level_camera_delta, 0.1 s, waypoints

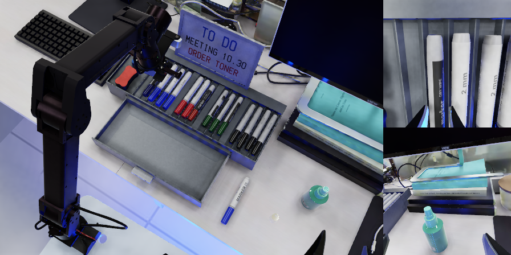R 305 702 79, 30 8 95, 94 17 -31, 88. L -99 783 540, 9 99 14, 86 0 -52, 19. Camera 867, 0 90 43, 100 0 0

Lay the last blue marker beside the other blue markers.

R500500500500500500500 L543481422500501501510
